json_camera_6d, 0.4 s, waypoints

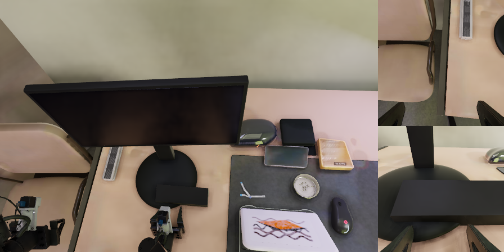R -63 299 950, 15 -72 68, 98 5 -17, 67. L -430 294 808, 8 -13 99, 100 -4 -9, 90. Camera 985, -9 -50 -86
{"right": {"position": [-0.063, 0.299, 0.950], "rotation": [-0.092, -0.694, -0.714, 0.984, 0.047, -0.172], "gripper": 0.067}, "left": {"position": [-0.430, 0.294, 0.808], "rotation": [-0.051, -0.991, -0.125, 0.995, -0.040, -0.086], "gripper": 0.090}}

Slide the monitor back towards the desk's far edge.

{"right": {"position": [-0.065, 0.287, 0.952], "rotation": [-0.071, -0.688, -0.722, 0.990, 0.039, -0.135], "gripper": 0.068}, "left": {"position": [-0.430, 0.295, 0.808], "rotation": [-0.050, -0.991, -0.126, 0.996, -0.040, -0.086], "gripper": 0.090}}
